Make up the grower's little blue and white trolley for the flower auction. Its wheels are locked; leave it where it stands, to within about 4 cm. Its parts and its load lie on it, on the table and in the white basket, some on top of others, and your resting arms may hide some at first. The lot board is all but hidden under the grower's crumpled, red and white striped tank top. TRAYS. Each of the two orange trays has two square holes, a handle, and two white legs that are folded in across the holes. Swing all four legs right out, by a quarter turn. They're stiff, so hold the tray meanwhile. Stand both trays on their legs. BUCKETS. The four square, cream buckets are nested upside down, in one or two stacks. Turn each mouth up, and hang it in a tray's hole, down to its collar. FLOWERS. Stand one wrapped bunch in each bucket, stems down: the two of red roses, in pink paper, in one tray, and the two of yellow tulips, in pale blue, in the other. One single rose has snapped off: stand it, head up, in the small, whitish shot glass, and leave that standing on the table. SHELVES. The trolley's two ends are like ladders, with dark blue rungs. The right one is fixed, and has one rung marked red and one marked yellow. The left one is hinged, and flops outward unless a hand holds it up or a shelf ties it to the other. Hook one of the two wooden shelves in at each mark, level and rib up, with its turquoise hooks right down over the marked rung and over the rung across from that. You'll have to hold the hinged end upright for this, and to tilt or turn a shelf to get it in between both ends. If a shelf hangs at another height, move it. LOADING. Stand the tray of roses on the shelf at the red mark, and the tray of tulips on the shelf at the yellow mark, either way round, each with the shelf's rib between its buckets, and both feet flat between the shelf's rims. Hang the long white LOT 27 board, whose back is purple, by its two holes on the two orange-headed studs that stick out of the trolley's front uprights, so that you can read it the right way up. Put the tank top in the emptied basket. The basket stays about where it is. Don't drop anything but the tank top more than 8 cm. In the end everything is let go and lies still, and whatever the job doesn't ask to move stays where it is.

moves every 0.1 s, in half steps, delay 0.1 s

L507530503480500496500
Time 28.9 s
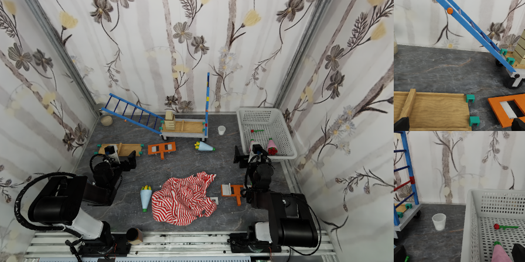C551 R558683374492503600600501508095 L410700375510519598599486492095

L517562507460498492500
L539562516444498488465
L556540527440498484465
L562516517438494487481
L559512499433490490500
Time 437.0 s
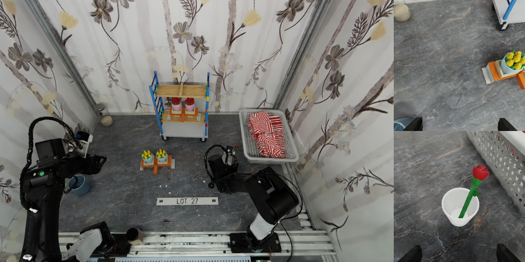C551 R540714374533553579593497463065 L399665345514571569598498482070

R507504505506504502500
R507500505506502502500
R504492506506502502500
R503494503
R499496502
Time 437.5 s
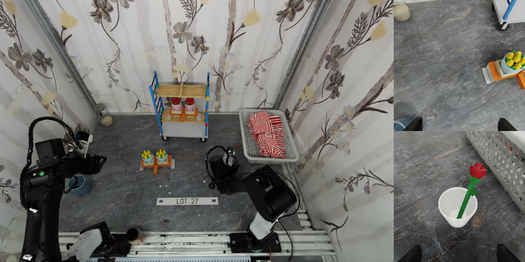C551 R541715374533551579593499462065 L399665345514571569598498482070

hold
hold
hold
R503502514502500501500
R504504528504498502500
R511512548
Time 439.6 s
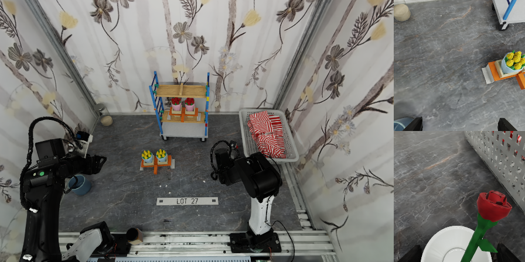C551 R546722388533550580592500461065 L399665345514571569598498482070

R500504500
hold
hold
hold
hold
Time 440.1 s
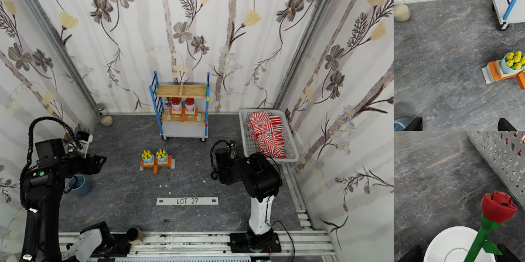C551 R546722388533551580593500462065 L399665345514571569598498482070

hold
hold
R502500501500500500480
R502500501502500501480
R500500500500500500474
R500500500502500501484
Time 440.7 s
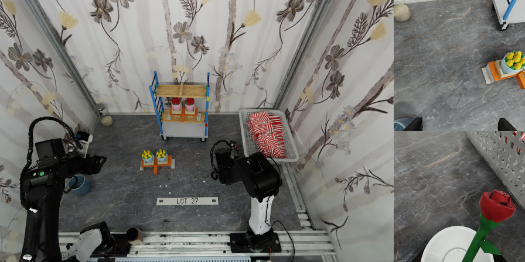C551 R547723388533551579592499462044 L399665345514571569598498482070

R498500499500500500490
R498500499500500500490
R498494499498498499490
R495486502
R488474519498488499490
R481462535499482502490
R475458561501472503490
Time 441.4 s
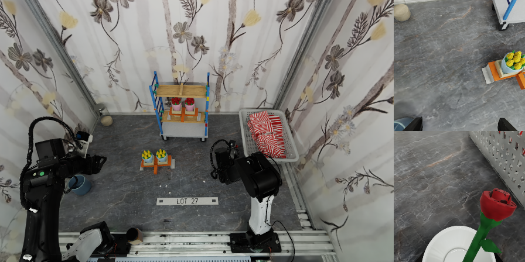C551 R546723389532553579593498464041 L399665345514571569598498482070

R471454581505466504490
R467464595506462502490
R464484598502458501490
R462502597498456499490
R461504594496454498490
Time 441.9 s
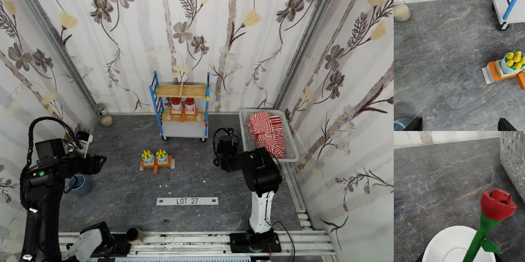C551 R543718406516552584598501481041 L399665345514571569598498482070

R463496595500456500490
R464490593503458499490
R469494576504464500490
R475500561503470499490
R481508540503480499490
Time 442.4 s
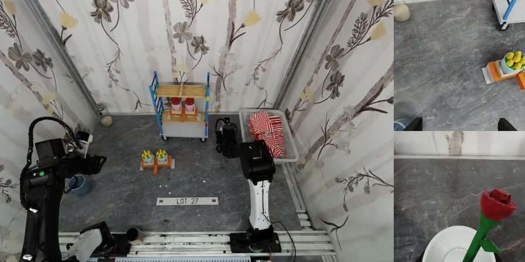C551 R539719425498551586600501503041 L399665345514571569598498482070

R485508531504486502490
R489508517504490502490
R493504512504494502490
R495494511506496500490
R496496509
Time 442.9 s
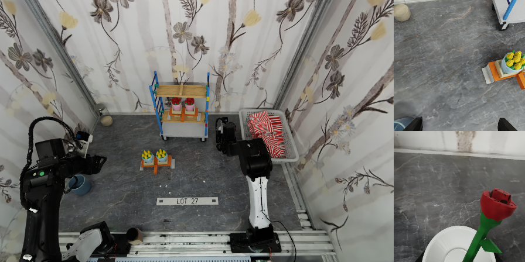C551 R537723429492553585600500509041 L399665345514571569598498482070

R497494507
R498494506
R496494505
R496494505
R496494505
R498494506
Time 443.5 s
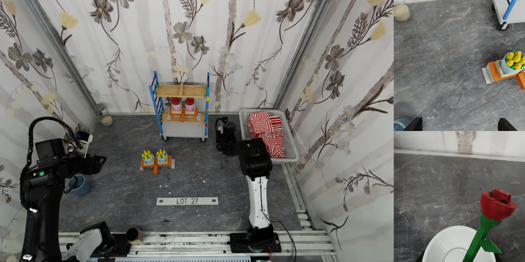C551 R537723429492552585600500509041 L399665345514571569598498482070

R498496504
R498496504
R498496504
R499496502
R499496502
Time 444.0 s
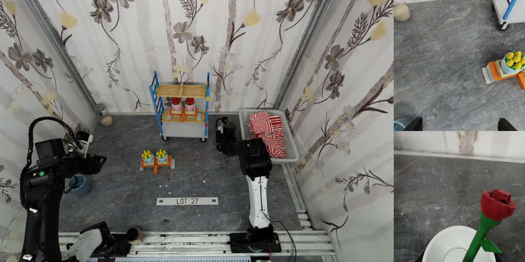C551 R537723430491551586599500510041 L399665345514571569598498482070

R499496502
R499496502
R499496502
R499496502
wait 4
L500508511499492508500
R500500500 L498516521498484516500
R500502500500500500514 L523534538503474525490
R500502500500500500507 L539552551506464528490
R500502500500500500526 L578554552522458524494
R501504498497500501519 L597536553541452521500
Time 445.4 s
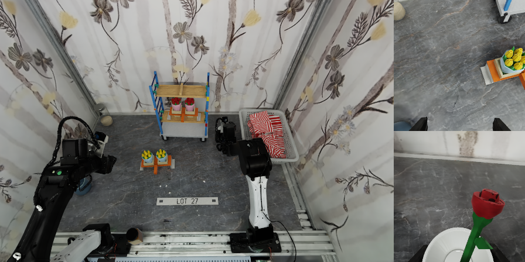C551 R537722430491550586599500510054 L409673349505574567598509482061

R502504496497500501512 L612536553557452509500
R502504496 L616536559567452495500
R502498486 L602552547567456484500
R504492476 L596560535563462478500
R507482453 L581558508563468472500
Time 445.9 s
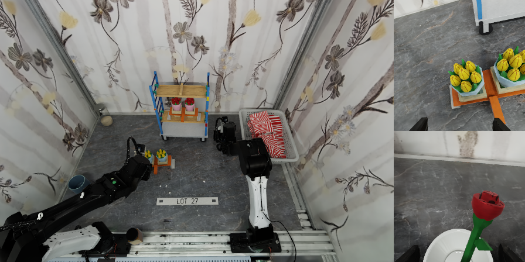C551 R537722430491550586599500510069 L439692354493559581597521493061

R509468432 L573554485561472467500
R510434413 L548544462558476465500
R511416405 L532534448556478465500
R508408393506500500500 L510522439552480463500
R504412385 L497518434548484463500
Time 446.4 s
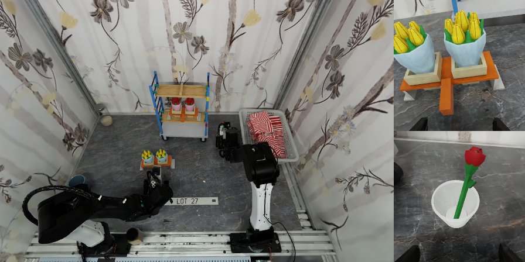C551 R539719415491554584599500510069 L454710346495537593599512500061

R502424390 L487510449539486469500
R496440394 L483504467530490474500
R498466428 L482496501521490481500
R500488452 L485494522515492489500
R500500500500500500500 L500500500500500500500
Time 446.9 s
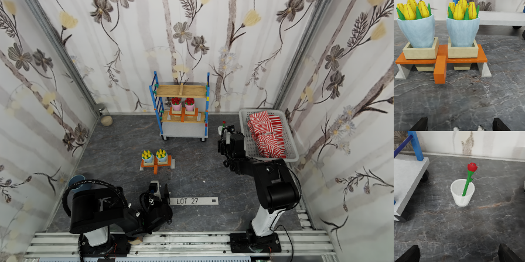C551 R539704399490549587599500512069 L456715338500523597600498501061

R500500500 L500500500500500500500
L489506491499498508500
R498492499 L487504490500496506500
R498492499 L487502490500496506500
R498494499 L487500495500496504500
